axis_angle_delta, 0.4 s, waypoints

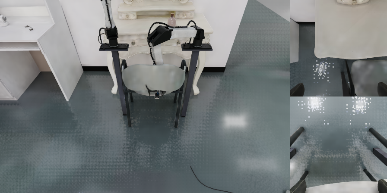R -155 -14 -321, -9 9 -99, -4 100 9, 94. L 279 348 320, 49 1 -87, 1 -100 0, 94. Camera -1133 -3 597, 72 6 -69, 5 -100 -3

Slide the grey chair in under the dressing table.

right position: 7.9 -2.6 -0.4; rotation: -0.47 -0.84 -0.26 6.8; gripper: 9.4
left position: 0.0 0.0 0.0
